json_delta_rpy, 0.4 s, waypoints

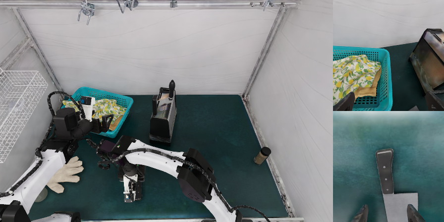R 175 75 90, -3 -3 -100, 1 100 -3, 51. L 396 218 247, 86 -36 -35, -35 -93 11, 93. Camera -127 -46 878, 65 -1 -76, -2 -100 1

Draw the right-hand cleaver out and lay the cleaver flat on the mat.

{"done": true}
